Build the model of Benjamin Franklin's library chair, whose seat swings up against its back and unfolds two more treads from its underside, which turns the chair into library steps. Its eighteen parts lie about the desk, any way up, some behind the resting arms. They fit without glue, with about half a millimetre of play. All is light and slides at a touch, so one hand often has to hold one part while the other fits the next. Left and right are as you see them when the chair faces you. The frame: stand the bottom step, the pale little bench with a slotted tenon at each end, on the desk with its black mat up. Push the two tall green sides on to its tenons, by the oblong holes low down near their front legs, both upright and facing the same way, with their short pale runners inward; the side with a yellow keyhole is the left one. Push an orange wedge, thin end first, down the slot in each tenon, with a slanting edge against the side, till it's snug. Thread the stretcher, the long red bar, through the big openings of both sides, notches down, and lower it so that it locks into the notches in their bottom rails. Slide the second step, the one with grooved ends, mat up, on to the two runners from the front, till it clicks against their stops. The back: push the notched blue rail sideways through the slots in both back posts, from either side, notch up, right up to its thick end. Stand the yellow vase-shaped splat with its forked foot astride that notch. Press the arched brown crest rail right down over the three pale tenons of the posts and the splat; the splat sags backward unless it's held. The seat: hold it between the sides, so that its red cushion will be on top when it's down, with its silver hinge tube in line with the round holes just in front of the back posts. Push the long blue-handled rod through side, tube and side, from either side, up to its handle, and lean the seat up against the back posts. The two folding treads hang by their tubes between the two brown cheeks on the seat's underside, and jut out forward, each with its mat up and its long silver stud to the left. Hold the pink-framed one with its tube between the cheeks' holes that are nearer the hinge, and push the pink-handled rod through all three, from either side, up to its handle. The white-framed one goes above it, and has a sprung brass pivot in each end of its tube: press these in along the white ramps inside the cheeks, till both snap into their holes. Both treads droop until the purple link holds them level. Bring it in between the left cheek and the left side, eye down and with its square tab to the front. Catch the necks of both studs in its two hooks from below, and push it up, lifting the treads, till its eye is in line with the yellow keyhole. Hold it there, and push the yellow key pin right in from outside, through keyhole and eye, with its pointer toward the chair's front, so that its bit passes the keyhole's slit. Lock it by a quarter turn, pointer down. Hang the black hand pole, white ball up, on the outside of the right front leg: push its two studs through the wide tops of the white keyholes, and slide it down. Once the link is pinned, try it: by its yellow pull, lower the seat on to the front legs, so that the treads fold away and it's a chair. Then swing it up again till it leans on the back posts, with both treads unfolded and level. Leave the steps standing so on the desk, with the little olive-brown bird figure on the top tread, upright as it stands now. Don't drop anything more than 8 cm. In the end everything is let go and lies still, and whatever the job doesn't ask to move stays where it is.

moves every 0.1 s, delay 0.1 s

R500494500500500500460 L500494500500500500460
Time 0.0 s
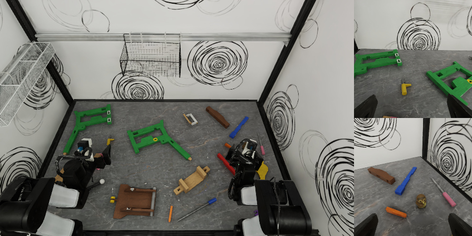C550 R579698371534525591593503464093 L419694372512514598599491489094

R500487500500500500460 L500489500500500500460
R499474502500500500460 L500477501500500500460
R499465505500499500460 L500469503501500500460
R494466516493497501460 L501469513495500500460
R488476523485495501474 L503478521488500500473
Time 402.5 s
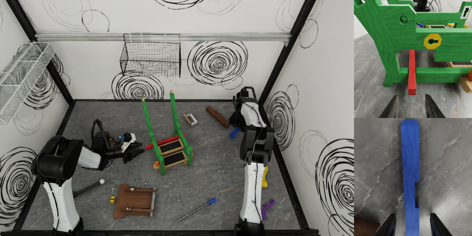C550 R587723418517597515576497435044 L465711380590527535537499407037

R499502500
R499502500
R499502500
R499502500
hold
hold
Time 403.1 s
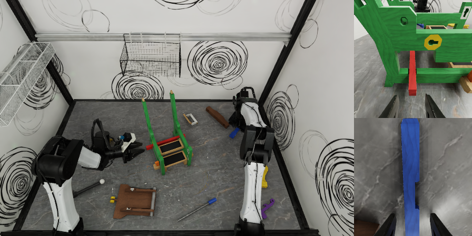C550 R587723418517597515576496435044 L465711380590527535537499407037

hold
hold
R499500500500500500460
R499500500500500500460
R499500500500500500477
R500500500500500500483
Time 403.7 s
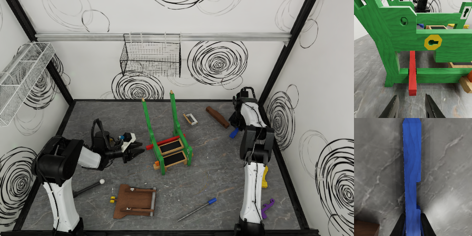C550 R587723418517597515576496436017 L465711380590527535537499407037

R500500500500500500483
R500500500500500500483
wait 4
R499488500 L502495500500498503500
R499476500 L504489500501497505500
R484464491500499501490 L506484499502495508500
R469456483499498502490 L506485497502494510500
R451453464498497504490 L506489493501493512500
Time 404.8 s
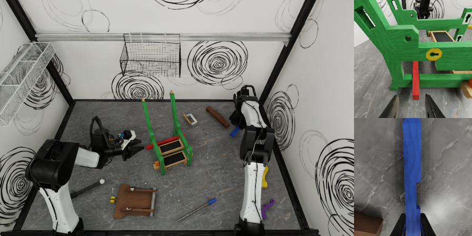C550 R587721417517597514577496436017 L465705381587529539540504408037

R436442455500497505490 L503493490500492514500
R431438447502497506490 L499492482500489518500
R434441445504498507490 L496490476500487522500
R444454438502499507490 L491490466500486527500
R451466432501500507490 L486493461500485531500
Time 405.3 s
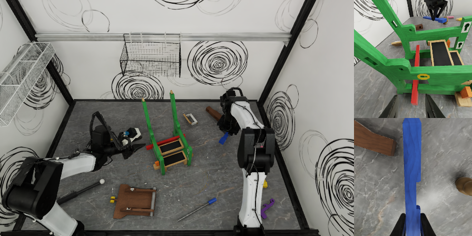C550 R564707396512599508582495443017 L467692376578538550546520413037

R457475428500501506490 L486508458497486532500
R460479425500501506490 L488522458493487532500
R464484423500501506490 L493535462490489531500
R468489422500501507490 L497538466489491530500
R470495425498503507490 L501531472492493527500
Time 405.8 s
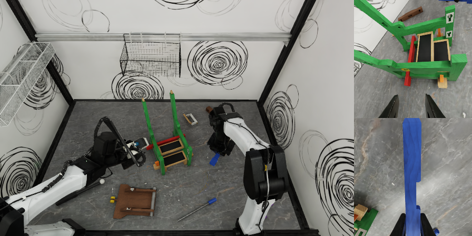C550 R549703364508600502584494447017 L469687360557558558544537418037

R469499429496504507490 L504520477495494523500
R470501438494506506490 L505513481498494520500
R471501442492507506490 L505513482498494519500
R478500451493508505490 L505513482499495518500
R483498454493509503490 L504513482500495518500
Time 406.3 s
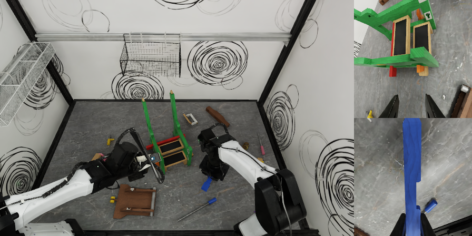C550 R538705338503600495585495448017 L475690349542572555533544417037

R489496462494508502490 L504511482502496518500
R493495469494507502490 L504508482503496517500
R497495479496506501490 L505506483505497517500
R499494485497505501490 L505504484507497517500
R499493489498503501490 L507503485509498516500
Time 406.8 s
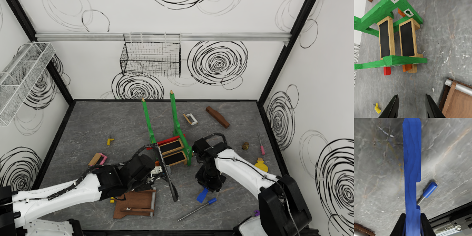C550 R534707329501599490582493444017 L480691340530576557522553418037

R500493490498503501490 L509502486510499515500
R500493490 L511501488512499514500
R500493490 L514500490513499513500
R500493490 L517501491513500511500
R500493491 L519502492514500510500
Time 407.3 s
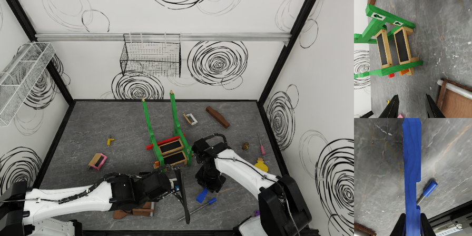C550 R534707328501599489581493442017 L488690332523573564508564424037

R500493491 L526503489516501509500
R501494492 L534504486518503508500
R501495493 L545506476522505507500
R500495494 L553506470525506506500
R500495494 L554506462527507503500
